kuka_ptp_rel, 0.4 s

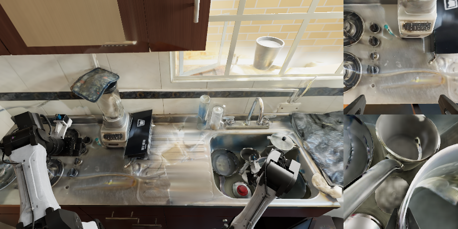R joints -41 128 47 29 -16 -40, 353 -481 89, 63 -17 -76, 0 -98 22, 11. L joints 33 76 90 -76 17 29, 271 357 466, 53 0 -85, 0 -100 0, 94. Camera -116 -62 1043, 70 4 -71, 2 -100 -3

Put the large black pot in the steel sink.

R: PTP_REL {A1 0.07, A2 0.08, A3 0.20, A4 0.54, A5 0.57, A6 -0.42}
R: GRIP(44.9)
L: GRIP(94.6)
